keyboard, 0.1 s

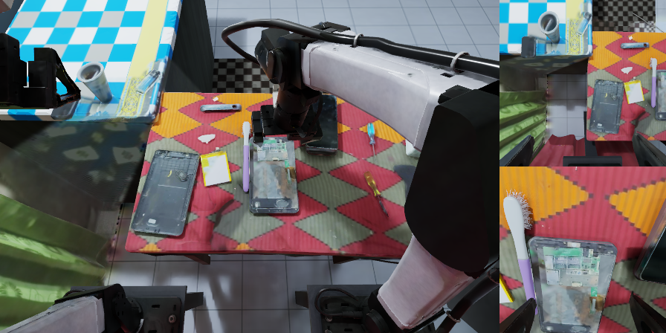R 68 488 289, -3 100 4, 100 3 9, 88. L -274 257 223, 1 90 44, 100 -1 0, 92. Camera 552, 0 91 42, 100 0 0

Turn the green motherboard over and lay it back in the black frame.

R> a2 f2 w1 x1
